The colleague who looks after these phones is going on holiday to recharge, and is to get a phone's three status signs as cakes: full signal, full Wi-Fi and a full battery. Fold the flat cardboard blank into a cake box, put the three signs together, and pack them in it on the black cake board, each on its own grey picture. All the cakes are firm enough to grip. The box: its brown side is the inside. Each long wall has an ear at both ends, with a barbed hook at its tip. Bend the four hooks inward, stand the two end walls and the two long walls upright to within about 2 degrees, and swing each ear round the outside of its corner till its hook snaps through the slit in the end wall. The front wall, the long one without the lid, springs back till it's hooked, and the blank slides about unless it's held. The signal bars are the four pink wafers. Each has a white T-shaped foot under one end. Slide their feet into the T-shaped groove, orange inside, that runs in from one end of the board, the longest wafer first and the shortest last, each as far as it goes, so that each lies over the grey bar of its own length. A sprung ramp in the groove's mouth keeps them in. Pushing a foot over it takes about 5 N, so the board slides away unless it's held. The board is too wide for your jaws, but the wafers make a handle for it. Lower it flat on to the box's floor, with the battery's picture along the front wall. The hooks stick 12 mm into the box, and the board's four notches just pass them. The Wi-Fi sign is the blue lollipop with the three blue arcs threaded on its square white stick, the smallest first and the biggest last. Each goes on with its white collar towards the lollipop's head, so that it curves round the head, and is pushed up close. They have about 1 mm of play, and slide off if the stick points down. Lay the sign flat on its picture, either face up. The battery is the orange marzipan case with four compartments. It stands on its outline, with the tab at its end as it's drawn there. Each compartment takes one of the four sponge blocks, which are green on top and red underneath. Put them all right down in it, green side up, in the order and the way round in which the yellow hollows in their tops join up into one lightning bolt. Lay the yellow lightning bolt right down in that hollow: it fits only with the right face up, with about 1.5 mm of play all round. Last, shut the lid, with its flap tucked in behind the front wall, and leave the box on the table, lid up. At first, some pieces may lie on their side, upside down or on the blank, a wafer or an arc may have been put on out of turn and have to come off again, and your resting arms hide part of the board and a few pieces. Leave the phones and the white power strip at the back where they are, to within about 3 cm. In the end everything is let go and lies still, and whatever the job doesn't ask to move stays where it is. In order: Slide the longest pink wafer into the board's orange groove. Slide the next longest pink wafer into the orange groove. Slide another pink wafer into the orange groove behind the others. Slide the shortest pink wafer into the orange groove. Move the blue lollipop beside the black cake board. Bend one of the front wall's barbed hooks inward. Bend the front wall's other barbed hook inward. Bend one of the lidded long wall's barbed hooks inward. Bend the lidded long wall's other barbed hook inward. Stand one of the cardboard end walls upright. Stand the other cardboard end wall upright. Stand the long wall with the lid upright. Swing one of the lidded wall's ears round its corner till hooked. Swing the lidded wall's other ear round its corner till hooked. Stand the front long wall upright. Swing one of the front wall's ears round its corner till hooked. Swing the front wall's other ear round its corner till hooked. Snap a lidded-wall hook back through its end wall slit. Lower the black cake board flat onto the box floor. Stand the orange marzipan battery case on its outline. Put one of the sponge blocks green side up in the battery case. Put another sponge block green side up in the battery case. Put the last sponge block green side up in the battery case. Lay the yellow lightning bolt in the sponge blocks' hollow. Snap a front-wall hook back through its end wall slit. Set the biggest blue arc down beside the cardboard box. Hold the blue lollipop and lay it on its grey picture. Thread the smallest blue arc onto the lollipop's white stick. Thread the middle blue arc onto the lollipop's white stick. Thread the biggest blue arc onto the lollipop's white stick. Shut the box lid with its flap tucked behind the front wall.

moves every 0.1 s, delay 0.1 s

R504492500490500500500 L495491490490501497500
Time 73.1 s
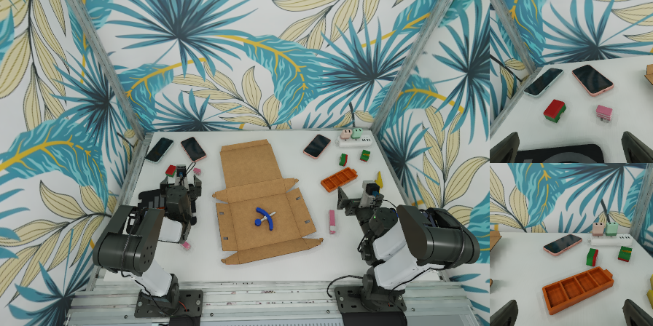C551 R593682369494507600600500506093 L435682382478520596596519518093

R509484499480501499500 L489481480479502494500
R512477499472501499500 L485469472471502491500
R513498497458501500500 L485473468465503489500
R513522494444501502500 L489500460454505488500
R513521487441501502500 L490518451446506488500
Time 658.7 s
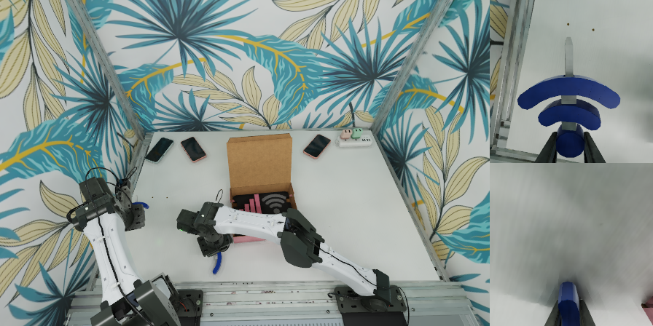C551 R472713323499600500590501544013 L410673333493591541598499520023

R499496500500500501495
R499496500500500501495
R499496500 L500500500500500500490
R499496500
R500487500 L500500500500500500504
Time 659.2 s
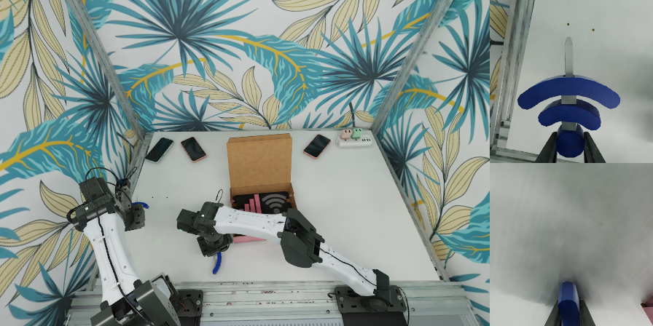C551 R472712323499600500590501544013 L410673333493591541598499520023

R500479500
R501474501 L500500500500500500490
R500471503
R504478505499500503490 L500500500500500500504
R507484506498500505490
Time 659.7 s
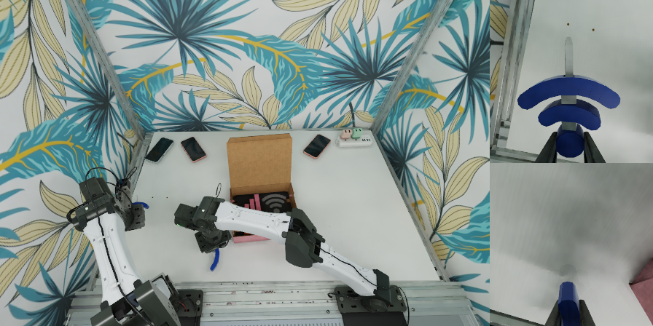C551 R470704324496600501590504544013 L410673333493591541598499520023

R509491508497499507504 L500500500500500500490
R503490513498499511500
R497489517499499515490 L500500500500500500504
R494489517499498518490
R494487517500497520504 L500500500500500500490
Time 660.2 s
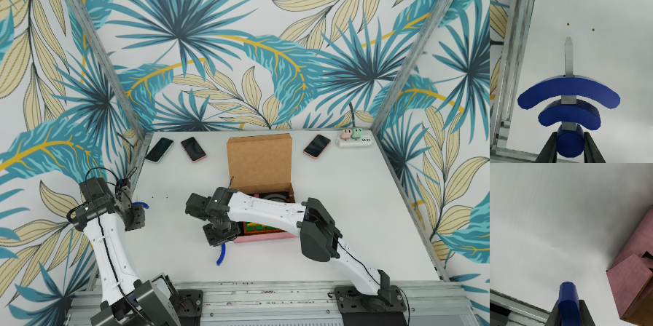C551 R477699327489599498589511544013 L410673333493591541598499520023

R494484519500496522500
R494480521502495524500 L500500500500500500504
R494478523504495526490
R496475524506494527490
R496473526507493529504 L500500500500500500490
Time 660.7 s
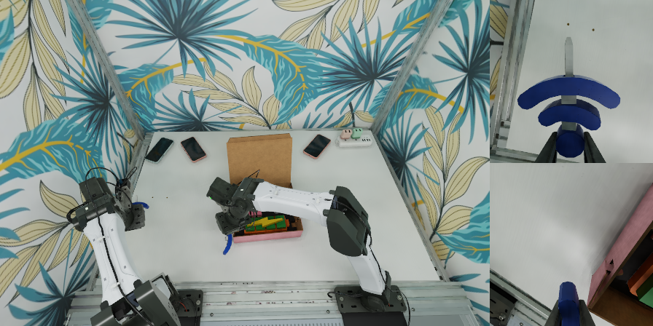C551 R482692333467594498584530546013 L410673333493591541598499520023

R498468528510492530500
R500465529513491532500 L500500500500500500504
R504461530517490532490
R506457530521489533490 L500500500500500500490
R510452531526488534504
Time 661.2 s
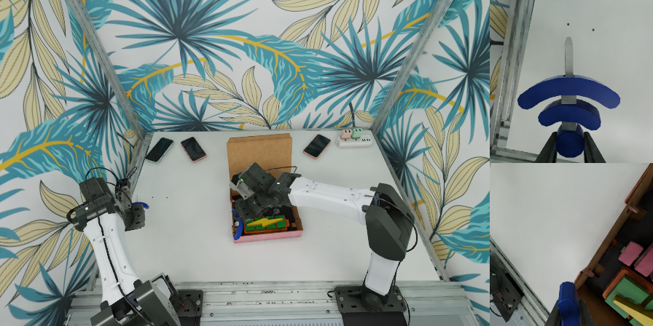C551 R490683343440579505568549554013 L410673333493591541598499520023

R514449531530487534500 L500500500500500500504
R504459523524489526500
R493469514517491518490
R485481507511492511490 L500500500500500500490
R487491501506494507504
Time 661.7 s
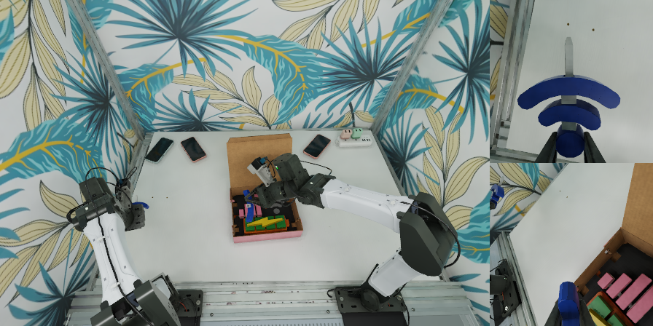C551 R498670352419557516550551570013 L410673333493591541598499520023

R489496500504495505500 L500500500500500500504
R491497500503496504500
R492499501502497503490 L500500500500500500490
R494502501
R496505501499499501504 L500500500500500500504
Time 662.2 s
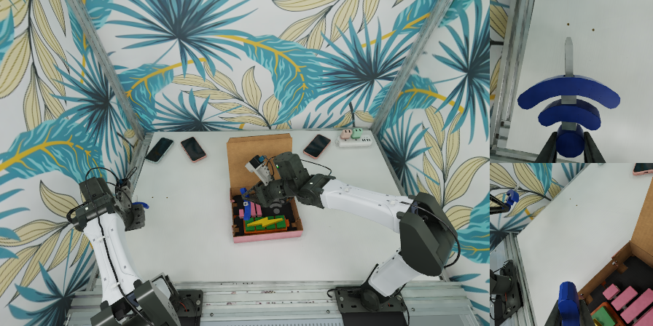C551 R495667352416552515544550575013 L410673333493591541598499520023

R498505501
R500504500 L500500500500500500490
R501502500499501499490
L500500500500500500504
R501501500499501499504
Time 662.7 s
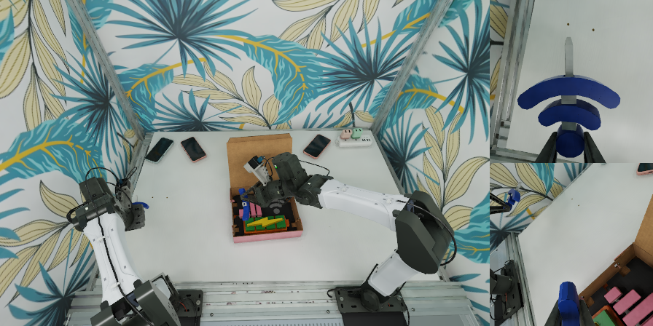C551 R494668352415551514543550575013 L410673333493591541598499520023

L500500500500500500490
hold
R501501500499501499490 L500500500500500500504
hold
R501501500500501499504 L500500500500500500490
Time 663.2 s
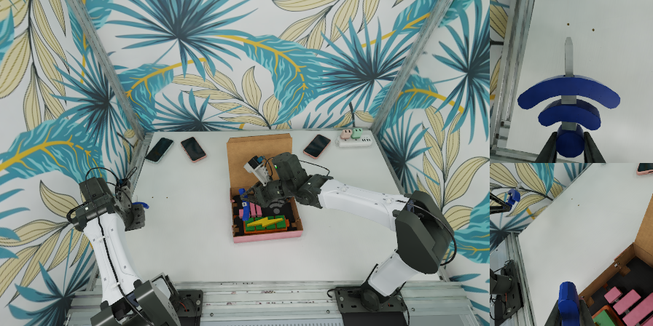C551 R494668352415551514543550575013 L410673333493591541598499520023

hold
R518484508513498508500 L530494501502507489504
R535468515526496516490 L559488501504514478500
R551450518541493522490 L584483501505520467500
R556428520555491527504 L595482498504522461490
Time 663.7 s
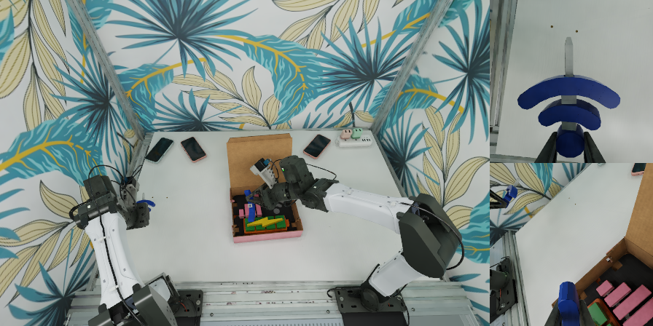C551 R499670352415550515542548577013 L416672335499591542599494515023

R552420510564488524500 L599483496503522458504
R551423501569487519490 L600482495502521457500
R550430492571487512490 L599479494502521457500
R551437485572489507504 L597480493501520456500
R548445478573491501500 L594479496501520456500
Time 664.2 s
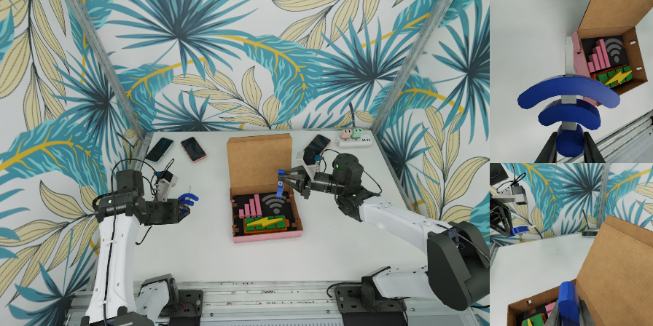C551 R526649361405508531531495595013 L455665336554574539584450479023

R546452473573492497500 L592477498501520456500
R538461471566494493490 L590473501502520457490
R532469472558495491490 L589469503504520457490
R518479476541496493504 L583466506505519459504
R508488482526497495500 L578464507506518460500
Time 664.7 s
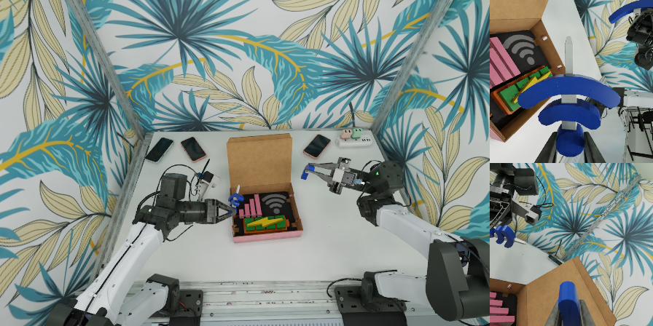C551 R543635355404489525525431567013 L491661334590539519544419461023

R502495488514497497500 L569464506507517464490
R501497493508499498490 L563464502508516466490
R490496498505500499490 L544469498508512473504
R478495503503500500504 L525473496507508480500
R469494507 L509477495507505487490
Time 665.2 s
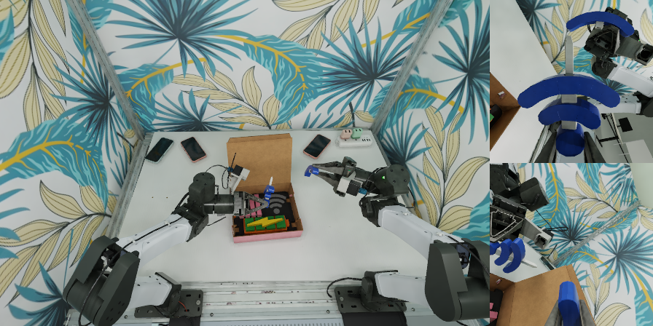C551 R543633352402488519520420556013 L514656338599509505510411456023

R469491513501504501500 L500483495506503492490
R472493517500506500490 L499493495504502496504
R474497517499507500490 L499498495502502498500
R476500514498507500504 L499501495
R477501511499506500500 L498503496
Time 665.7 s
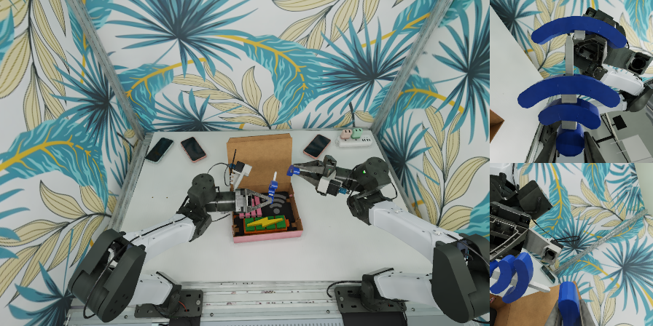C551 R531631351402488515519419555013 L515651337600500503502413451023

R478500510499506500500 L499504497500501500490
R478498509500506500490 L499503498
R486496509501506501490 L500501499500500500504
R494495510501505501504
R500495511501505501500 L500501501500500500490
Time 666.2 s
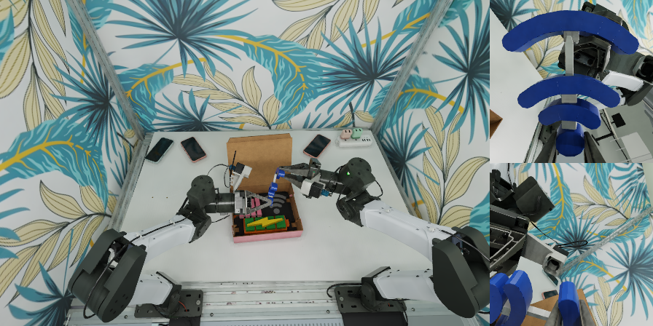C551 R521633351402489517519420556013 L515651336600499502500413451023

R501494509501504501500
R501493507502503501490 L500501501500500500504
R500493506502503500490
R500494505501502500504 L500502500499500500490
R500497504 L500502500
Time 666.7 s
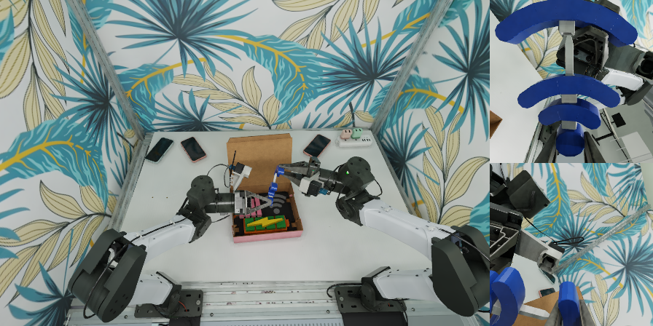C551 R521632352403488519521419555013 L515651336600499502500413450023

R500500502 L500502500499500500504
R500501501500500500490
L500500500500500500490
R500500500500500500504
L500500500500500500504
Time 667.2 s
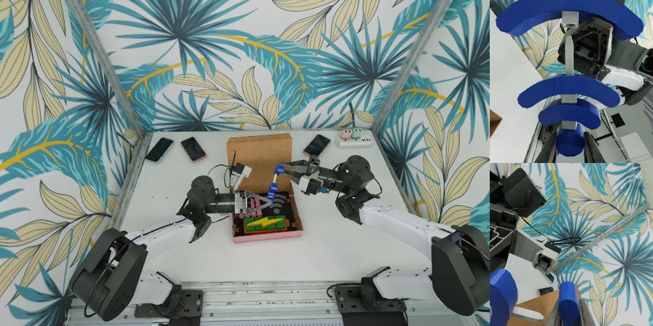C551 R520632353403488520521419555013 L515651336600499502500413451023

hold
R499500499499499500490 L500500500500500500490
R497500499498499500490
R495501499497498500504 L500500500500500500504
R494502499496497500500
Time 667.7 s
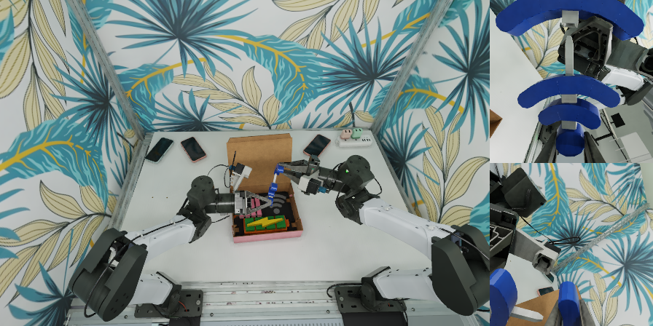C551 R520632353403488520521419555013 L515651336600499502500413451023

R494503498495498500490 L500500500500500500490
R496502498496498500490
R497501497497498500504 L500500500500500500504
R498500498497499500500
R498500498497499500490 L500500500500500500490
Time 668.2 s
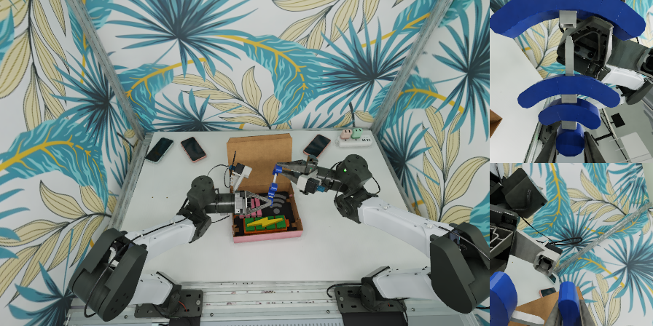C551 R519633353403489519520420557013 L515651336600499502500413451023

R499500498
R499499498499499500504 L500500500500500500504
hold
L500500500500500500490
R500499499500500500490
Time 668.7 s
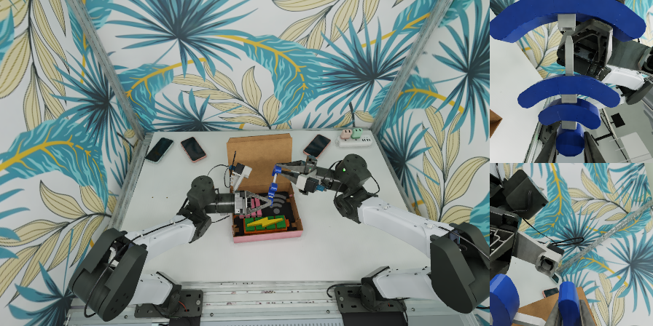C551 R519633353402490519520422559013 L515651336600499502500413451023

L500500500500500500504
R500499499501500500504
R501499498 L500500500500500500490
R501499498
R501499498501501501490 L500500500500500500504
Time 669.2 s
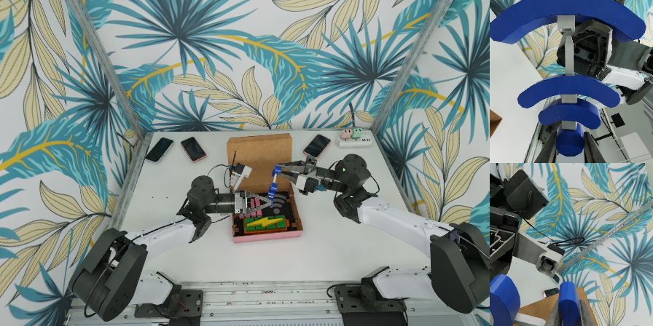C551 R519633353402490519520422559013 L515651336600499502500413451023

R500500497
R500502497501501501504 L500500500500500500490
R500505496
R500507495 L500500500500500500504
R500509494500501500490
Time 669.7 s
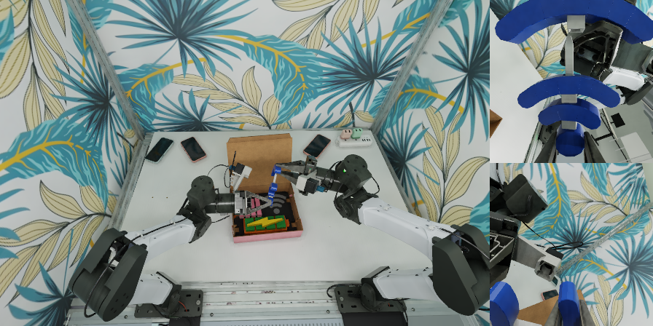C551 R518632352402489519520421558013 L515651336600499502500413451023

R500509494 L500500500500500500490
R500508495500501500504
R500508496 L500499501500499500504
R500508496
R500508497500500499490 L500499502500499500490
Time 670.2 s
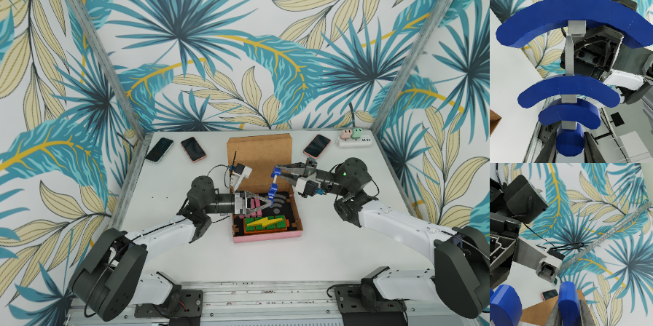C551 R518632351403488520522421558013 L515651336600499501499413451023

R500508496
R500508497500500499504 L500499501500499500504
R500508497
R499507497 L500499501500499500490
R499506498499498499490 L500499502
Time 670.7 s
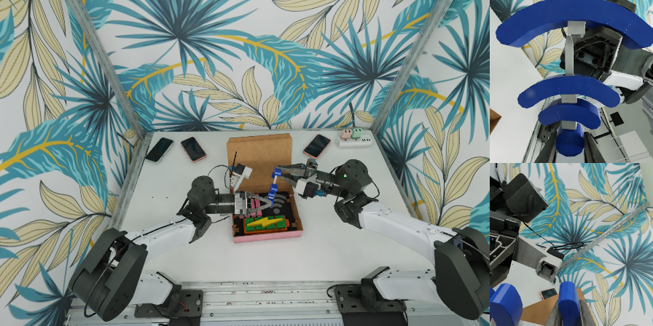C551 R518633351403488521523421557013 L515652335600499500499412452023

R499504498 L500498502501499500504
R499504498498498499504 L500498501
R499504498 L500498501501499500490
R499504498 L500497501
R499504498498498499490 L500498502501499500504
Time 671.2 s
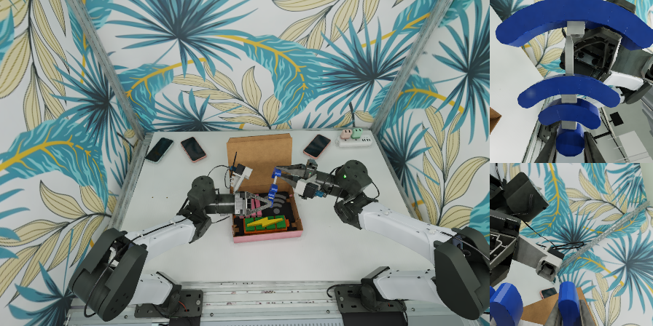C551 R518633351403488522523421557013 L515652335600499500500412452023

R499503498 L500497502
R499502498499498500504 L500497502502499499490
R499502498 L500497502
R499502498 L500497502502499499504
R499502499499499500490 L500497502
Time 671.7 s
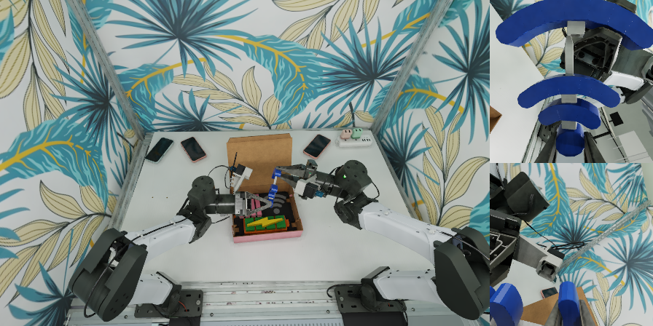C551 R518634351403488522523421557013 L515652335600500500500412452023

R499502499 L500497502502499499490
R499502499499499500504 L500497502
R499502499 L500497502502499499504
R499502499 L500497502
R499502499499499499490 L500497501502499499490
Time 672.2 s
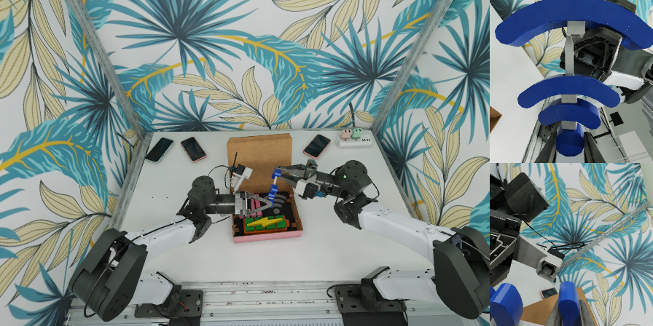C551 R518633351403488521523421557013 L515652335600500500500412452023

R499502499 L500497501
R501500502498500499504 L500497501501499499504
R502498505497500500500 L500497501
R503497507496501500500 L500497501501499499490
R503495509496502500490 L500497502
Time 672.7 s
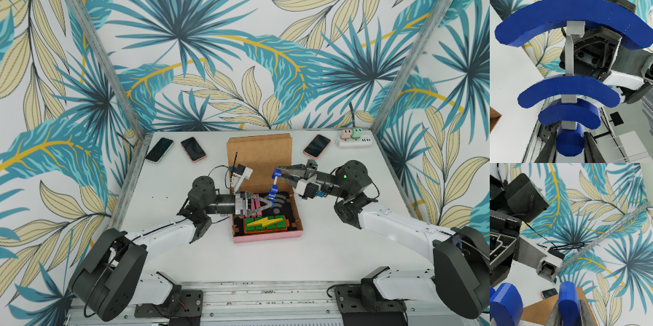C551 R519633351403488521522421557013 L515652335600500500500412452023

R502495508497502500490 L499497502501500500504
R502496508498502500504 L499498501
R503495509500504501500 L499501499499501501490
R505494512501506501500
R506494514502507502490 L499501499499501501504
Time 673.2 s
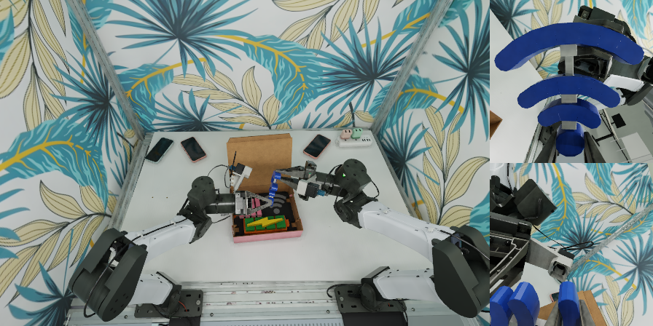C551 R518635349402490516518424563013 L516651336600499502500413450023

R507495515502508502490
R507494515503509502504 L499501498499502501490
R507493515503509502500 L500501498
R507493515503509502500 L500500498500502500504
R507493515503509502490 L500501497
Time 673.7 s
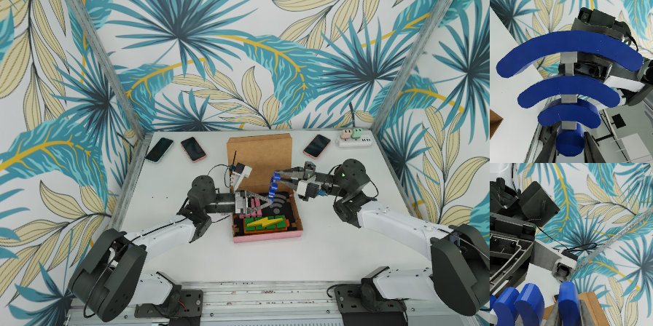C551 R518635349401490514517425564013 L515651336600499502500413451023

R506493515503509502490 L500501497500501500490
R506493515503510502504 L500501498
R506493514503509502500 L500501498500501500504
R506493514503509502500 L500501498
R506494513503508502490 L500501498
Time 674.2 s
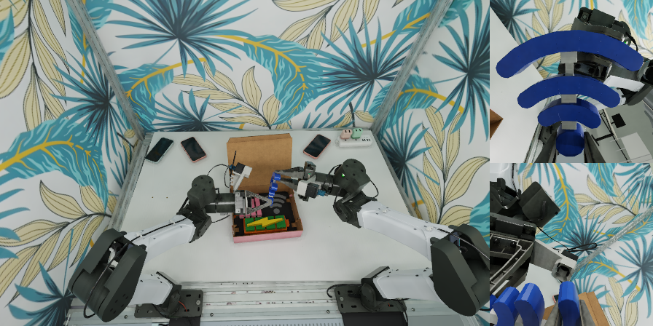C551 R518635349402490514517425563013 L515651336600499502500413451023

R505494511503507501490 L500501499500501500490
R504496509502506501504
R504497507502504500500 L500501499500501500504
R503498505501503500500
R502498504501502500490
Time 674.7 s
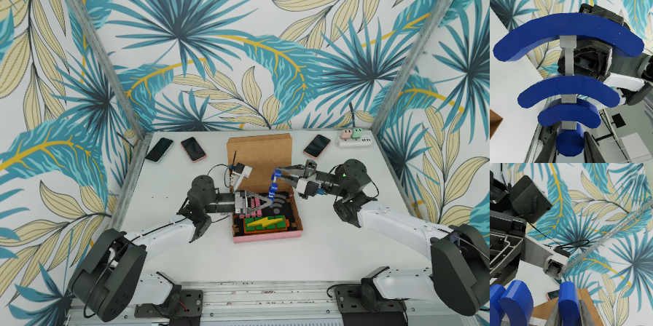C551 R518634351402488519521424561013 L515651336600499502500413451023

R502499504
R502499504500502500504
R502499503
R498500497499499500490
R492498489500494500490 L502504498498500501490
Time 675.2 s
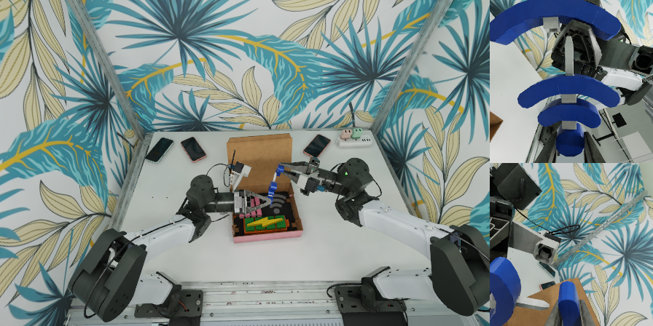C551 R521634356404489527526423559013 L515650337600498502499414449023

R492497487501493500504 L502505498497500501490
R493497488501494500500 L502505498497500501504
R496497491501495500490 L501505499497500501500
R498497494501496500490 L501505500497500501490
R499497496501498500504 L501505500497500501490
